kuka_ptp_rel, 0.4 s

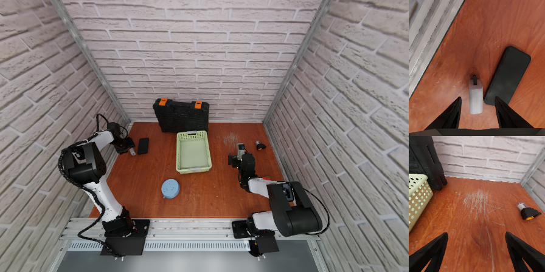R joints 3 84 20 40 6 -2, 375 -272 98, 91 2 -41, 5 -100 7, 91. L joints 19 119 88 -42 6 -17, 440 438 48, 29 0 -96, 55 -82 17, 55. Camera -48 -61 800, 63 0 -78, 0 -100 1

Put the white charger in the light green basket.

L: PTP_REL {A1 0.04, A2 1.00, A3 -0.55, A4 1.55, A5 0.01, A6 0.04}
L: GRIP(53.8)
